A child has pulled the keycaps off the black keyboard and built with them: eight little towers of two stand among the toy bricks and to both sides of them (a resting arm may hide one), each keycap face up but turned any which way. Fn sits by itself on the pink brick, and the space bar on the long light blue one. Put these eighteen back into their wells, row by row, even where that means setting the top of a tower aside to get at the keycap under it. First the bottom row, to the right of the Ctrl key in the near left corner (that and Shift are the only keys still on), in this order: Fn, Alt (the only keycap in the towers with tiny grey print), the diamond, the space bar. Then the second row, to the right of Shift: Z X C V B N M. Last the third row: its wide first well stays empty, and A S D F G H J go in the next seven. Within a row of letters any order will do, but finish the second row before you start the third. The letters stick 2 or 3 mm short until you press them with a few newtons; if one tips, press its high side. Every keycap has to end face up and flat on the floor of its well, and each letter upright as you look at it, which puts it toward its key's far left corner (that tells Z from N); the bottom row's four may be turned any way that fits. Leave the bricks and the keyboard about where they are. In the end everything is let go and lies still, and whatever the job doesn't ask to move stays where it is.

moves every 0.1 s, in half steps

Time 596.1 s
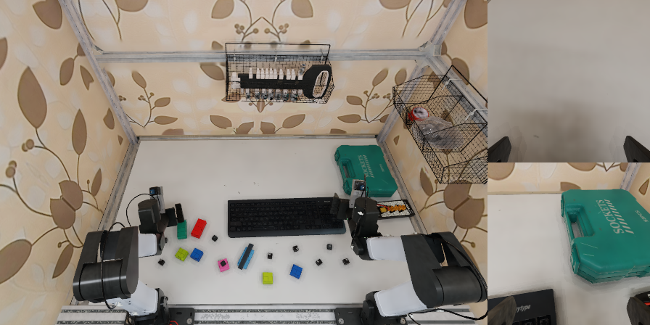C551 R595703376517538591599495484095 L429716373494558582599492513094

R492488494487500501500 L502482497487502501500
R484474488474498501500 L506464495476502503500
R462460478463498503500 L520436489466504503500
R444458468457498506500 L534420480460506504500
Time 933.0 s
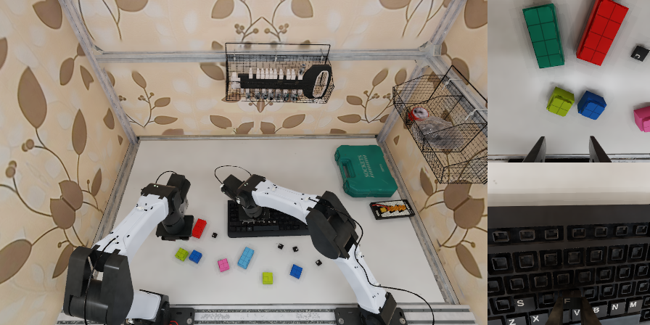C551 R511720364514596523599486499014 L450703336499600498600501499036

R495502494
R498502496
R500502497
R500502497
hold
R500502497
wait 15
R501502498
hold
R502502497
R502502497
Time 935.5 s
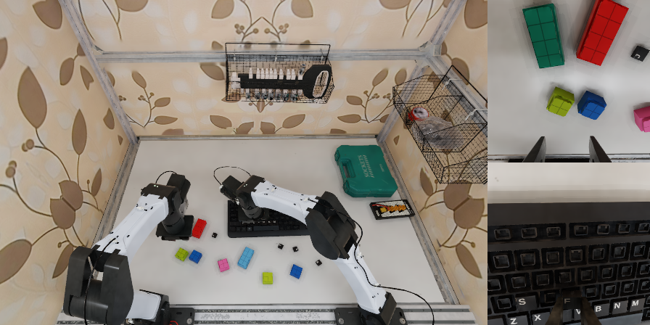C551 R511720364515596523599485499014 L450703336499600498600501499036

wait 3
R500502500
R498504499
R500506500495500504500
R500506500493498507500
R500506500486498512500
R500506503480498518500
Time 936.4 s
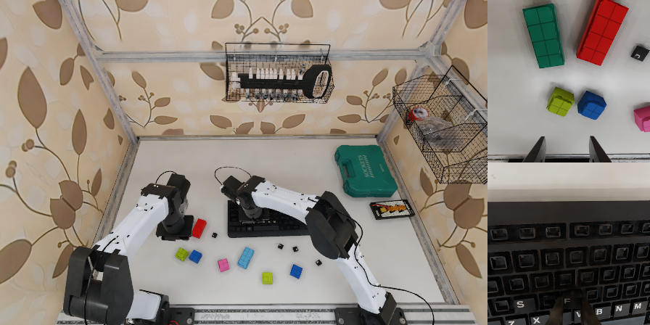C551 R511721364514597522599486499014 L450703336499600498600501499036

R500504503478498521500
R500504500475496524500
R500504500477496523500
R500502500478496521500
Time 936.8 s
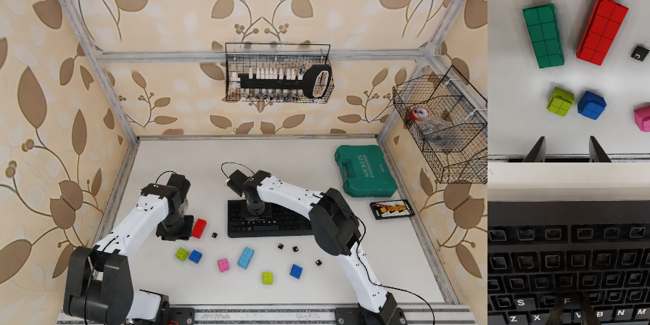C551 R511721364504599511600496501014 L450703336499600498600501499036

R500502500485498514500
R502502501490498510500
R502500501495498507500
hold
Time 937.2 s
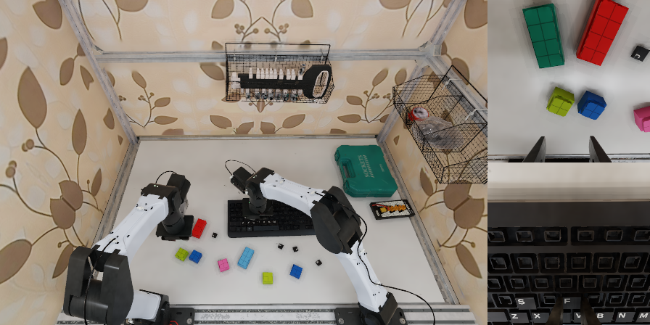C551 R511721364500600507600500501014 L450703336499600498600501499036

hold
hold
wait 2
R502498501499500502514
R502496501500500500512
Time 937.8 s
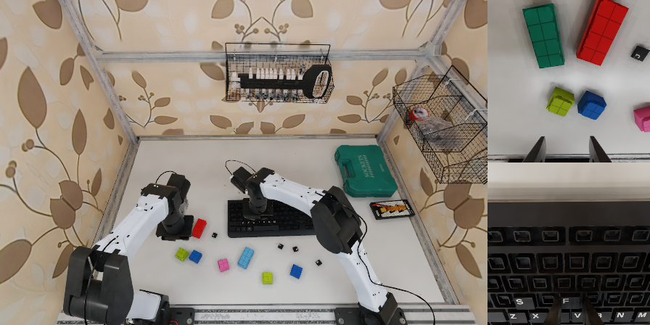C551 R512721364501600507600499501022 L450703336499600498600501499036

R499496502500500500508
R492496501
R492482501
R492468501
R492468501
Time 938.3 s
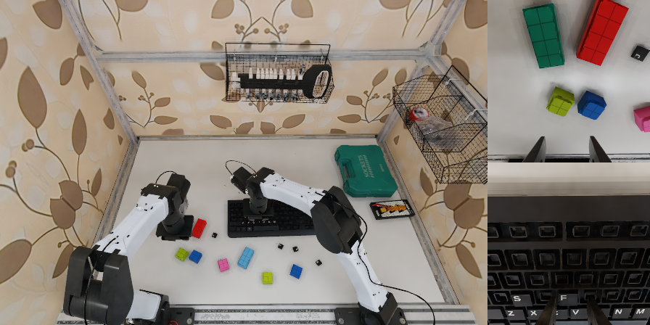C551 R512721363501600505600499501026 L450703336499600498600501499036

R491470506
R496476509
R498476513505502503500
R497476515505502503500
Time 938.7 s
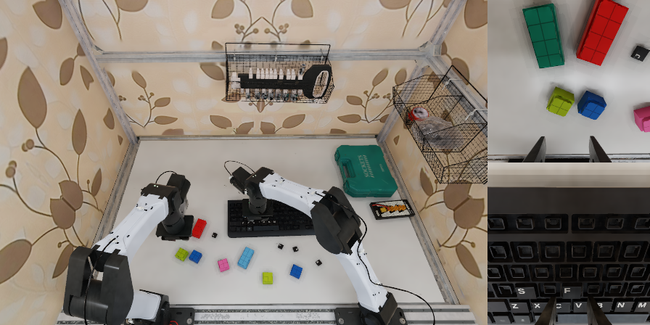C551 R511720362501600505600499502026 L450703336499600498600501499036

R497476515505502503500
R497478515505502503500
R500486510
R503492507
